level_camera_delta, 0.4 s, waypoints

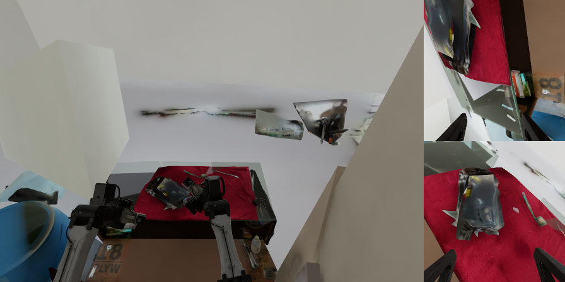R -81 766 605, -54 53 65, 62 -26 74, 93. L -345 760 511, 13 80 58, -25 59 -77, 62. Camera 1103, 0 61 79, 100 0 0

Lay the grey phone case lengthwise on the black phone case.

done
